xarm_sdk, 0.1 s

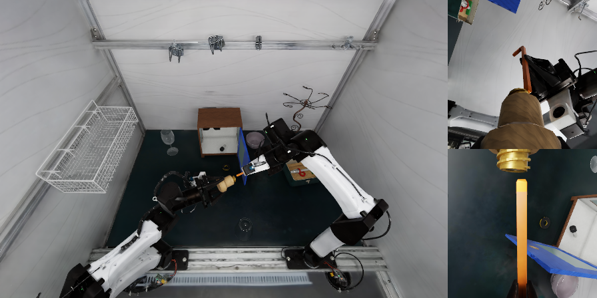R 270 -69 294, 23 44 -87, 81 41 42, 6. L 197 64 284, 36 -93 5, 34 18 92, 54. Camera -130 65 883, 64 -1 -77, -1 -100 1
right.set_servo_cartesian([269.8, -69.1, 293.9, 154.3, -14.9, 124.2])
right.set_gripper_position(57)
left.set_servo_cartesian([196.6, 63.7, 283.8, 86.8, 22.3, 20.0])
left.set_gripper_position(484)

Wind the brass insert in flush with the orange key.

right.set_servo_cartesian([269.4, -69.5, 283.4, 154.5, -14.7, 124.2])
right.set_gripper_position(0)
left.set_servo_cartesian([196.5, 63.6, 283.7, 86.8, 22.3, 20.0])
left.set_gripper_position(114)
